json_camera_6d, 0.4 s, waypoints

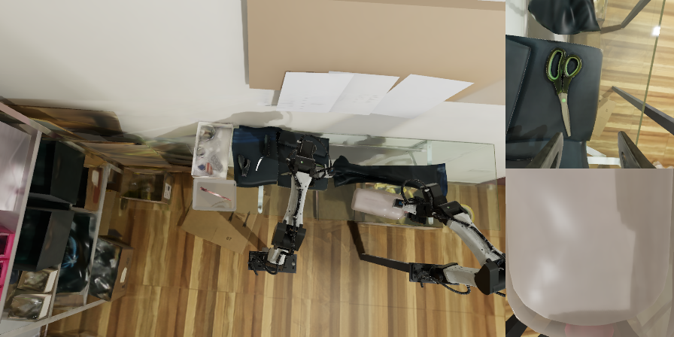R 656 181 1413, -26 14 96, 26 -94 21, 35. L 225 37 1348, 31 21 93, 4 97 -24, 53. Camera 1499, 0 -19 -98
{"right": {"position": [0.656, 0.181, 1.413], "rotation": [-0.929, -0.307, -0.207, 0.264, -0.941, 0.211], "gripper": 0.035}, "left": {"position": [0.225, 0.037, 1.348], "rotation": [0.951, -0.113, -0.289, 0.043, 0.970, -0.237], "gripper": 0.053}}

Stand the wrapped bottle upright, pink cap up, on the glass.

{"right": {"position": [0.626, 0.151, 1.317], "rotation": [-0.893, -0.334, -0.302, 0.287, -0.939, 0.191], "gripper": 0.000}, "left": {"position": [0.225, 0.038, 1.348], "rotation": [0.950, -0.114, -0.290, 0.043, 0.970, -0.239], "gripper": 0.054}}
